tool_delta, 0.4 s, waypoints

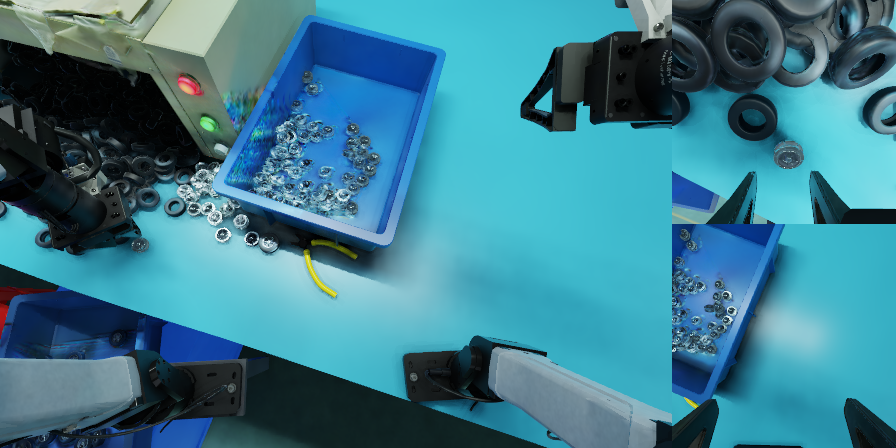R 256 247 229, -4 88 46, 100 2 6, 92. L -351 507 169, 1 100 -2, 89 0 46, 40. Camera 554, 3 93 36, 100 -3 0

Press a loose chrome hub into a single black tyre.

R500500500 L494504515500500500501
